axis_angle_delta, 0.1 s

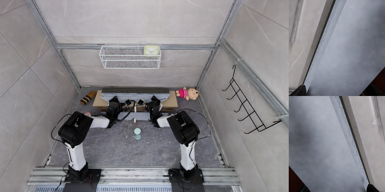R 489 -121 117, 97 1 -26, 24 -38 89, 71. L 487 146 118, 96 -1 -27, -25 -39 -89, 72. Camera -125 -53 888, 65 -1 -76, 0 -100 0

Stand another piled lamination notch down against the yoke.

right position: 0.4 -0.4 1.3; rotation: 0.52 -0.78 -0.35 5.7; gripper: 6.9
left position: 0.8 -0.1 1.2; rotation: -0.39 -0.91 0.12 5.2; gripper: 6.9
